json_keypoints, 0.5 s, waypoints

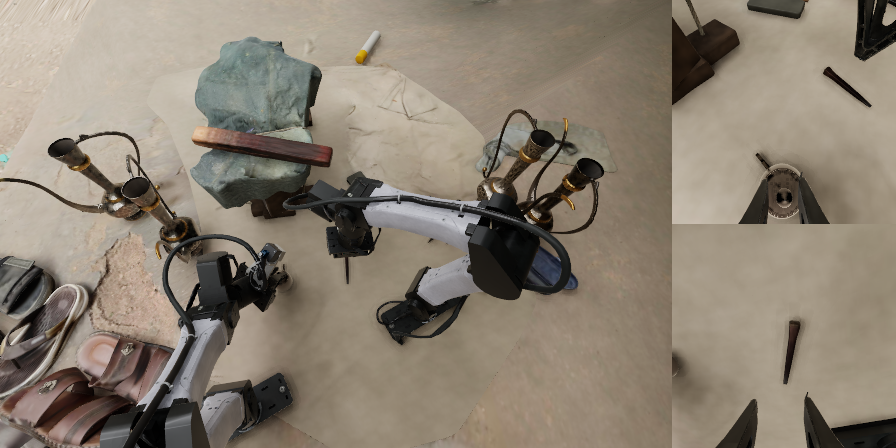R 189 -123 86, 4 4 -100, -35 -93 -6, 31. L 224 43 79, 27 -73 -63, -94 -35 0, 19. Camera -78 51 823, 42 -23 -88, -48 -88 0
{"right": {"points": [183.7, -128.3, 205.8, 197.8, -99.4, 87.4, 179.8, -146.9, 84.6]}, "left": {"points": [191.2, 130.2, 154.3, 205.8, 35.7, 79.1, 242.4, 49.5, 79.1]}}

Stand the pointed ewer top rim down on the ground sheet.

{"right": {"points": [190.7, -131.5, 200.9, 201.6, -108.3, 81.1, 179.5, -153.1, 80.8]}, "left": {"points": [189.4, 131.8, 149.4, 205.2, 38.6, 73.5, 237.9, 51.2, 73.0]}}
